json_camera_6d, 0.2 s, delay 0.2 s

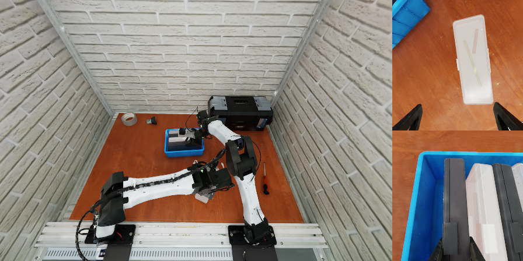R -55 77 869, -69 48 53, -9 -80 60, 26. L 24 239 676, 0 27 96, 84 52 -15, 87. Camera 800, 1 -63 -78
{"right": {"position": [-0.055, 0.077, 0.869], "rotation": [-0.714, -0.367, -0.597, -0.092, -0.795, 0.599], "gripper": 0.026}, "left": {"position": [0.024, 0.239, 0.676], "rotation": [0.541, -0.810, 0.225, 0.841, 0.520, -0.149], "gripper": 0.087}}

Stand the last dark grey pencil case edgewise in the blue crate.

{"right": {"position": [-0.055, 0.073, 0.873], "rotation": [-0.722, -0.373, -0.583, -0.082, -0.790, 0.608], "gripper": 0.000}, "left": {"position": [0.024, 0.239, 0.676], "rotation": [0.541, -0.810, 0.225, 0.841, 0.520, -0.149], "gripper": 0.087}}
